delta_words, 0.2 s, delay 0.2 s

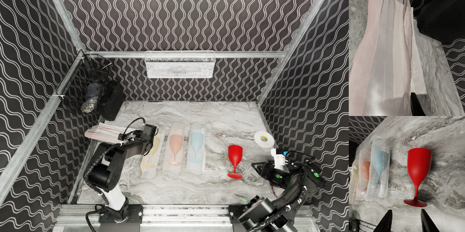R 385 737 289, -41 64 65, 81 59 -7, 41. L -239 824 508, -57 54 61, 23 -61 76, 3. Camera 908, 0 78 63, 100 0 0

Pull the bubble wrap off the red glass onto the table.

R left 6 down 24 away 12 tipnear 5 ccw 1 close 15 L near 1 tipleft 1 open 39
